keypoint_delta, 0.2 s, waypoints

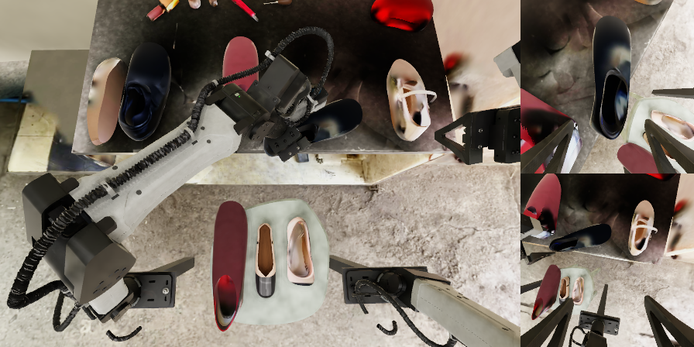R 330 342 151, -14 90 41, 98 6 20, 93. L 71 521 230, 43 86 26, 49 1 -87, 94. Camera 638, 1 97 23, 100 -1 0

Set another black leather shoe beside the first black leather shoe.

R504492493518505522531495488 L504515500498501494492503501
